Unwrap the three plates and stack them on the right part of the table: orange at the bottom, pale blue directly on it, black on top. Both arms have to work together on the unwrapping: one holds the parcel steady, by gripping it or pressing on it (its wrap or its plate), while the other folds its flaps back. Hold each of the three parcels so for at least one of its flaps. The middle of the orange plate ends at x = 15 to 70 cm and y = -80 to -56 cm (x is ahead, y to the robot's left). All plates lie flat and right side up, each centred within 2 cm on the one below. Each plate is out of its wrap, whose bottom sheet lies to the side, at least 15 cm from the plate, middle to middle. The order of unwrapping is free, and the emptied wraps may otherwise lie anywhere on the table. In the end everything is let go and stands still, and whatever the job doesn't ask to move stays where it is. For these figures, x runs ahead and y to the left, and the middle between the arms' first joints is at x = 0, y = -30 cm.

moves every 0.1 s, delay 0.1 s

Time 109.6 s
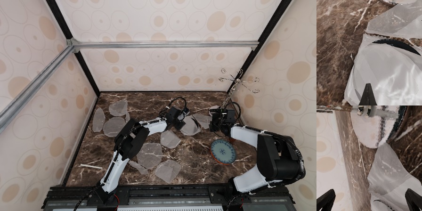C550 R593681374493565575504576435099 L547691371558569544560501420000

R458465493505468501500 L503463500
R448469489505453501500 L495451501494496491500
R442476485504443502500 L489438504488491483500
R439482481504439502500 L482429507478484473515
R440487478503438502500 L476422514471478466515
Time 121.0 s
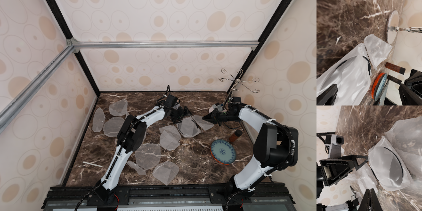C550 R575668362426560529555580475000 L554680371579560510560420506096

L515472481497499502500
L519464469497499502500
L522453462
L527448454
L530449451
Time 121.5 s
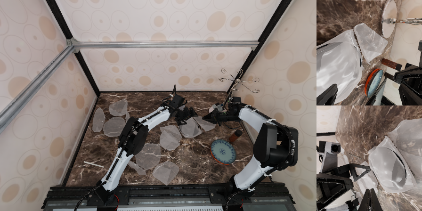C550 R575668363426560529555580475000 L563671361578562508562422508096

L530468448
L528489447498498501500
L523509452498497502500
L520517460498496501500
L515515470500496500500
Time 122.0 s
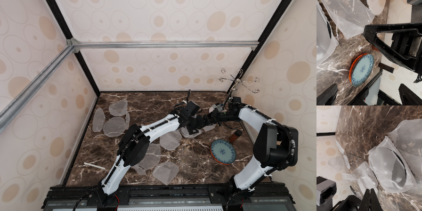C550 R575668363426560529555580475000 L575669340577564506563423507096

L514507476501496498500
L510494488503496496500
L506488496503496496500
L499474505503497496500
L493463510503498497500
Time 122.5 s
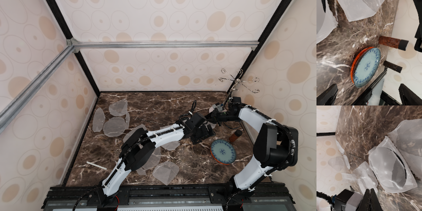C550 R575668363426560529555580475000 L579674333576564507564423508096

L469458507509498500500
L445455503516498502500
R490513500 L425460494522499505500
R480525501 L419466491526499507500
R472538500 L421474492528500510500
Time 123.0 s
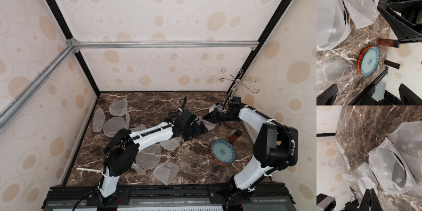C550 R573670363426560531555580476000 L558662332574565518566425498096

R467543499 L421481494528500512500
R479529502 L420484495528501514500
R491514505502503499500 L416486494526500516500
R499502506503503499500 L415488492524501519500
R500501502 L414490490522501522500
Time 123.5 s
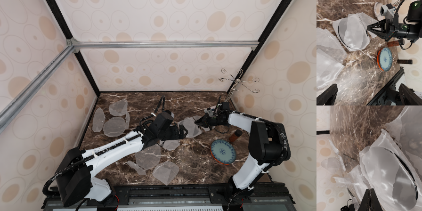C550 R565681363426561529555580475000 L526652329566564540575439475096

R500501498 L413494488520501524500
R500502496 L411499486517501526500
R499501496 L410502484514502528500
R499499498 L410503483512502529500
R499497499 L411505481510504530495
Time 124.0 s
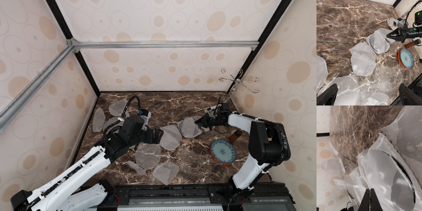C550 R565682363427561530555579473000 L493643327550563559587466464096

R499496500 L413506478508505531495
R499496499 L424509478504506529500
R499496499 L438509478501508526500
R499497500 L467508481498509517500
L489505485497510510500
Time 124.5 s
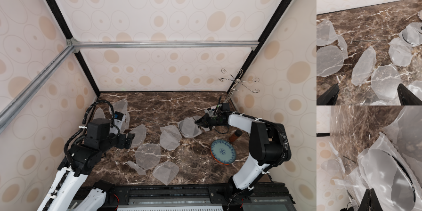C550 R565681363427561531555579474000 L461642323526568569594498467092

L504504488498509504500
L505501492499507502500
L504500494499504500500
L504500495499503500500
L503499496
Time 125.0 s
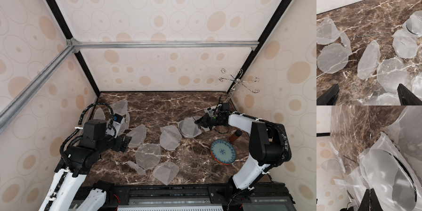C550 R565681363427561530555579474000 L461643321528570565592501460092

L502498497
L501498499
hold
hold
hold
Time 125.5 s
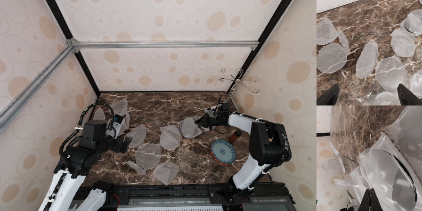C550 R565681363427561530555579474000 L462643320529570565591501459092

hold
R513494498500501500500 L516505510498499494500
R525487496500503500500 L533510520496498489500
R546475493500505501500 L554517535492497482500
R563463492501508501500 L565523546490493477500
R559461491502506501500 L571526552488490474500
R545467487501503502500 L575523553487490472500
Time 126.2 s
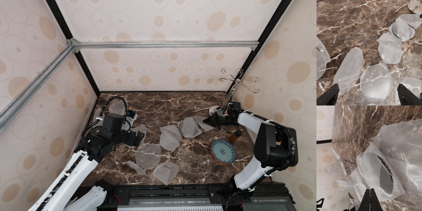C550 R585673363432562539553579469000 L482651331541573554589480459092

R520481486499499503500 L576517553487490471500
R503491487498497504500 L578510555487491470500
R496495491498497504500 L581504556486492471500
R497495495499498503500 L582504555484493472500
R498494497 L582507551481494474500
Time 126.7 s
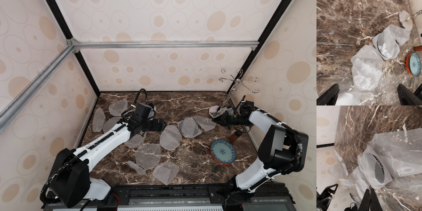C550 R590670360432562538553578468000 L512662350558571541582447476092

R498494499 L580512547478495476500
R499495500 L579516544474496478500
R499496500 L577519542472496481500
R500497500 L567520535472497485505
L557522526472498489505
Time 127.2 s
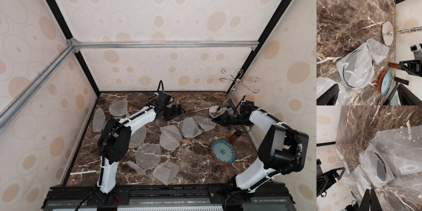C550 R589669360430561537552579468000 L545667372574562526565424497093

L532520510478499494500
L512518499484499498500
L498517491488499501500
L497514494493499502500
L498512497495499501500
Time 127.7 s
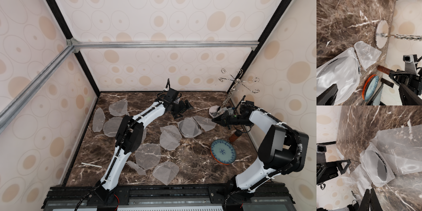C550 R589669360430561537552580468000 L553669375578560517560420510096

L498512498496500501500
L498511498497500501500
L498511499497500502500
L498511499
L498510500
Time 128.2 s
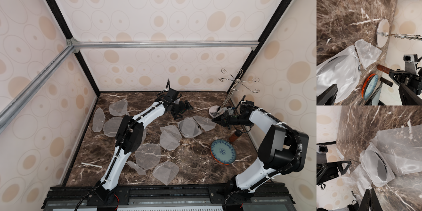C550 R589669360430561537552580469000 L553670374578561515560421512096

L499506500
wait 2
L500498501
L501498501
L501498501
L501498501
L500498501
L500498501
L500498501
L500498501
L500505501
L500511500
L501519500
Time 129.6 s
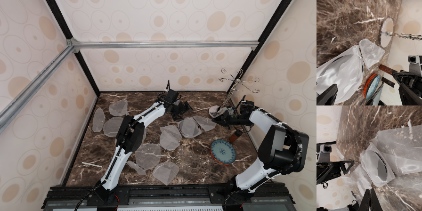C550 R589668360430561537552580469000 L553672374577562514561422513096

L500527500
L500529500
L500529501
L500521501
L500512502
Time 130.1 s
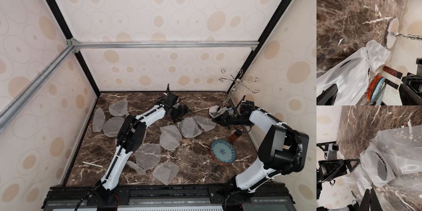C550 R589668360430561537552580469000 L553681374577563514561422514096

L501506501
L501504501
L505505498
L510505496
L514506494
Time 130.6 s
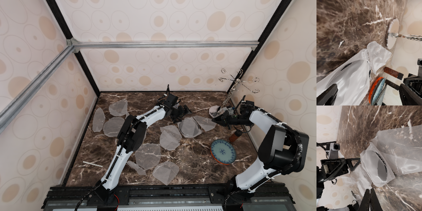C550 R589668360430560537552580469000 L554681374577562515560421512096

L518506492
L519502494
L519498496
L516490496
L513483494
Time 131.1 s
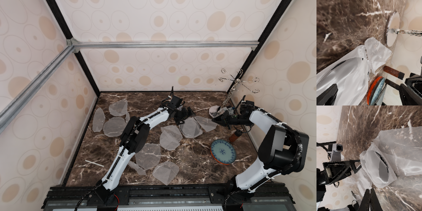C550 R589668360430560537552580469000 L560682370577562513561421512096

L512472490
L512464486
L515455474
L518444465
L521440455503498498500
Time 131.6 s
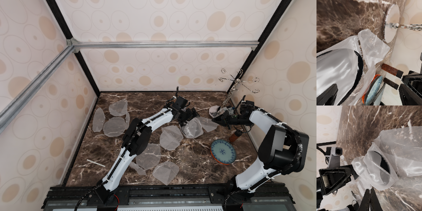C550 R589668360430560537552580469000 L566677363576564511563424514096

L522442449503498497500
L520461446503497498500
L519480449502496498500
L516497457502495499500
L514502465502495498500
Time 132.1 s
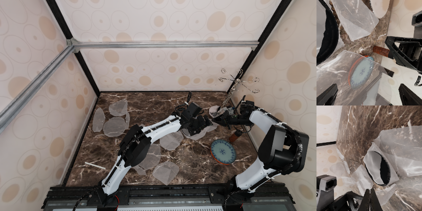C550 R589668360430561537552580469000 L576669339576565509564424512096

L512499475503495496500
L511493481505495495500
L508482492505495494500
L505474501506495493500
R490507500 L499459511506496493500
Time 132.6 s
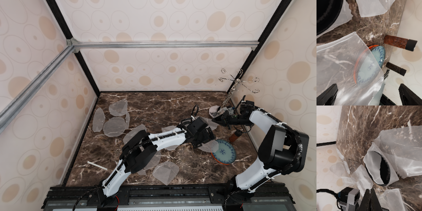C550 R589668360430561537552580469000 L580678329574567509565425513096

R480513500 L494450516505496494500
R462526499 L469446512512497498500
R447535498 L445444509518498501500
R452534501 L423449502525499505500
R463527506501503500500 L416456499528500507500
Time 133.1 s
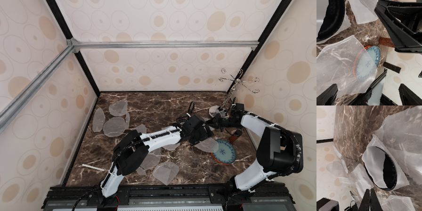C550 R574678357428561533553579468000 L567667330573566517566425506096

R483514510503504500500 L416467499529500510500
R495507509503504500500 L416474500529500512500
R501505505502503500500 L416476500528501514500
R500506501 L413477499527501516500
R499508498 L412478497526501518500
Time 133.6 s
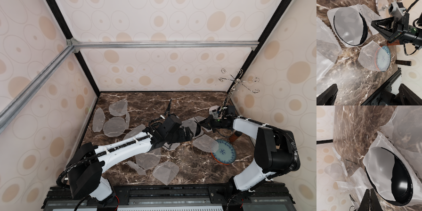C550 R570679360430560538552580470000 L535657327566566537574436483096

R499508496 L410482495524502521500
R499507496 L409486494522502523500
R499505497 L408489492519502525500
R499503499 L407493490517503527496
R499502499 L407495487515504528500
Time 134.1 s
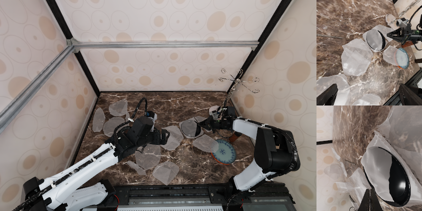C550 R570680360430560538552580469000 L501647326552565555585459467095

R499502499 L408497485513505529500
R499502499 L409498482510505530500
R499502499 L422500481507507528500
L435500480504509525500
L464499483502510517500
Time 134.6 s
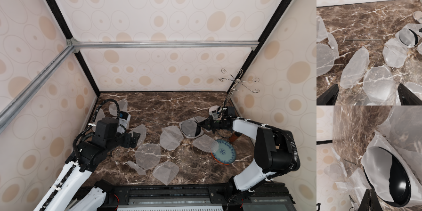C550 R570681359430560538552580469000 L465644324529569566594492466093

L487496487502510509500
L502497490501509504500
L503495493502506502500
L501494495502504501500
L501493496503502500500
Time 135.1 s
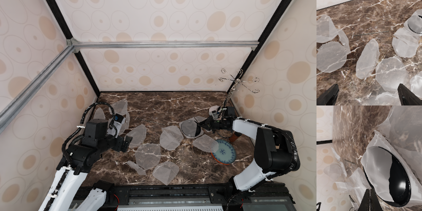C550 R570681359430560538552580469000 L461644321528572564592500460093

L501493497
L501495498
L500497499
hold
hold
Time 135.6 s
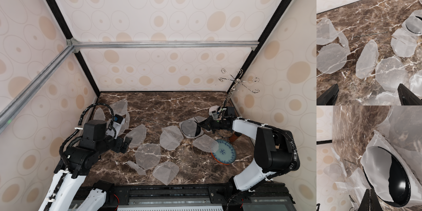C550 R570681359430560538552580469000 L462642320529570565591501459093

hold
hold
R505508497500497500500
R510517494500494500500
R510525494500494500500
R507526495500495501500
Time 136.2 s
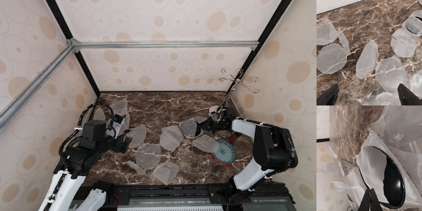C550 R571687358430562535554578469000 L462642320529570566591501459093

R502523497502496501500
R500521499503497502500
R500511502504498502500
R501503503503499502500
R502503501
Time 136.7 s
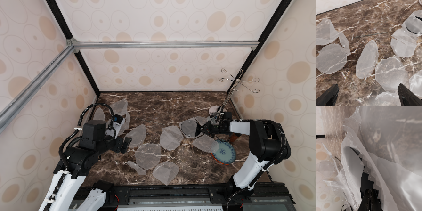C550 R571693358427560533554580472000 L462642320529570566591501459093

R502503499
R497503500
R491503502
R487500504
R483498505
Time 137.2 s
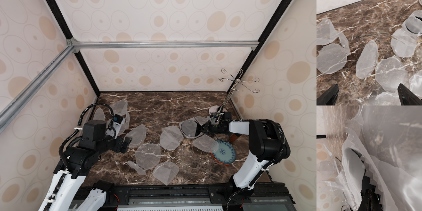C550 R570694358427560533554580473000 L462642320529570565591501459093

R485486508
R489476512
R487461523
R483448533503502500500
R476445544503502500500
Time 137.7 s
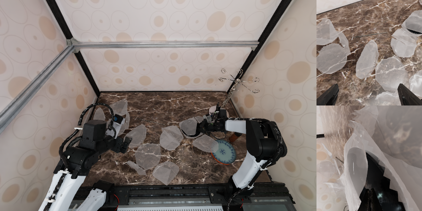C550 R563689363427561531554579471000 L462642320529570565591501459093

R472449547
R472468550
R472492549497503500500
R479513539494503500500
R484518532494503500500
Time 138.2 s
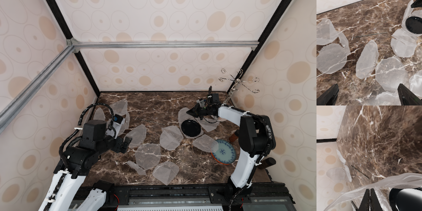C550 R551679383427560533554580475000 L462642320529570565591501459093

R493507520497503500500
R497496514
R502480503
R504470497
R519470480501500498500
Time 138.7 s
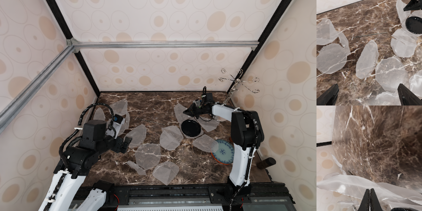C550 R550684385428562531555578469000 L462642320529570565591501459093

R534469465502499496500
R548477451500496491514
R556487446497494486506
R555497443493489476507
R553505437489485467500
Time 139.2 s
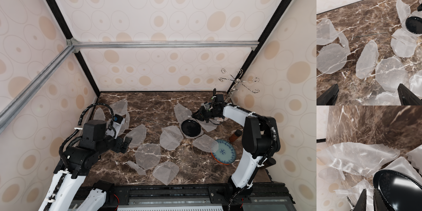C550 R567680371435571527564570468006 L462642320529570565591501459093

R545504442489484467527
R538499451491485470523
R527493469495490480512
R517489483498494487500
R510487492501497493500
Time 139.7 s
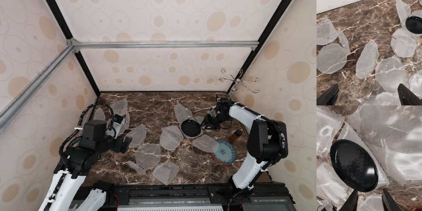C550 R578685355458590508586543473033 L462642320529570565591501459093

R507485497502498496500
R505484500503499498500
R504483500503500499500
R502485502503500499500
R501489502
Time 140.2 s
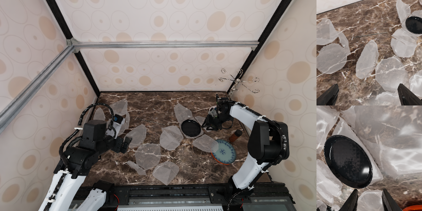C550 R579682354461591509588540475033 L462642321529570565591501459093

R501496501
hold
R500502499
hold
hold
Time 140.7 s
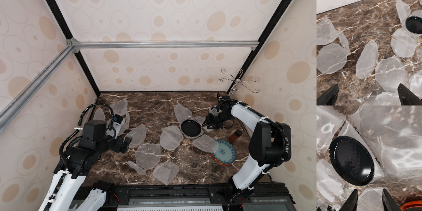C550 R579681354461592509588540476033 L462642321529570565591501459093

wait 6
R495512498
R489523498
R487533499
R486538502
R490538507
R494537509
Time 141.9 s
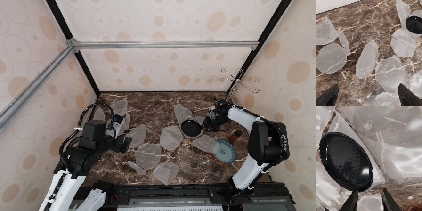C550 R576690353461592508588540475033 L462642321529570565591501459093

R496526509
R497516507
R497509504
R496508501
R496508499
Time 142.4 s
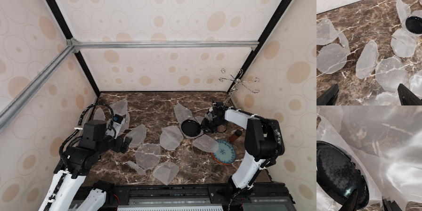C550 R576694355461591510588541475033 L462642321529570565591501459093

R496508498
R497508498
R499507498
R500504499
R500503499
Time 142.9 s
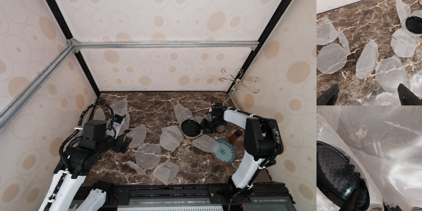C550 R575696355461591509588540475033 L462642321529570565591501459093

R500503499
R500503499
R500503500
R500503499
R500503499
R500503499
R500503499
R500503499
R500503499500500500467
R500503499500500500467
R500502500499500500488
R501502499
R501502499
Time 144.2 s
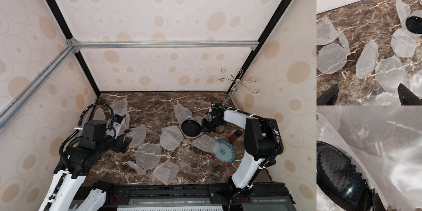C550 R575696355459591510587542475005 L462642321529570565591501459093

R501502499
R496501505
R490501510499500500496
R483500517
R480500519
R481500520500501499496
R483500518
